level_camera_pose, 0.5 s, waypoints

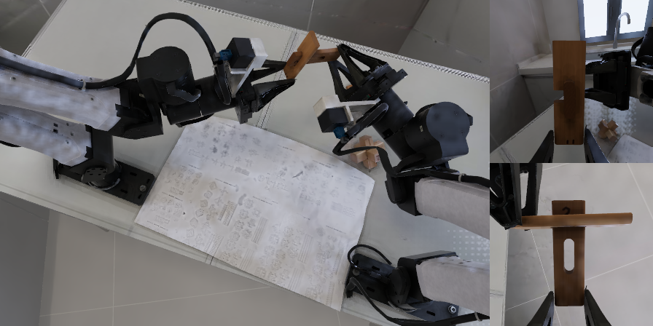R 152 467 371, -61 -19 77, 32 -95 2, 27. L 63 483 350, 95 -2 30, 30 11 -95, 27. Camera 715, 0 93 38, 100 0 0
R538617343439481577532405502027 L516621337595498530530511405027

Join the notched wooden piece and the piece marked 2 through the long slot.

R534615340441481578529404498000 L516620337595498530530511405000
